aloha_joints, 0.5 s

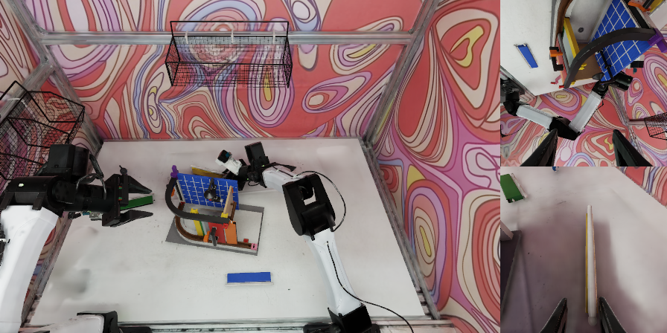R joints 24 145 108 -7 -40 -31, 523 34 31, 26 81 -53, 95 -32 -1, 27. L joints -1 71 80 -74 41 -103, 249 188 293, 32 -67 -67, 94 17 28, 51. Camera -120 -59 872, 64 -1 -77, -1 -100 0
[-0.015, 1.231, 1.397, -1.292, 0.719, -1.803, 0.60, 0.418, 2.538, 1.878, -0.120, -0.696, -0.535, 0.32]

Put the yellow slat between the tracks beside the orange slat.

[-0.015, 1.231, 1.397, -1.292, 0.719, -1.803, 0.59, 0.431, 2.590, 1.956, -0.099, -0.685, -0.506, 0.33]
